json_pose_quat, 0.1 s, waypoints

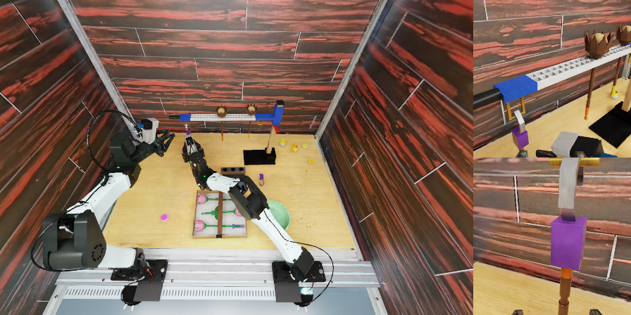R 535 174 166, 93 36 6, 36 -93 4, 41. L 438 215 321, 79 -61 -4, -61 -79 -1, 29. Camera -112 -47 859, 63 -2 -78, 0 -100 2
{"right": {"position": [0.535, 0.174, 0.166], "rotation": [0.119, -0.670, -0.140, -0.719], "gripper": 0.041}, "left": {"position": [0.438, 0.215, 0.321], "rotation": [0.217, 0.682, -0.237, 0.657], "gripper": 0.029}}

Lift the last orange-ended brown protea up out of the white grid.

{"right": {"position": [0.509, 0.167, 0.206], "rotation": [0.132, -0.640, -0.113, -0.748], "gripper": 0.030}, "left": {"position": [0.448, 0.205, 0.326], "rotation": [0.207, 0.681, -0.217, 0.668], "gripper": 0.030}}
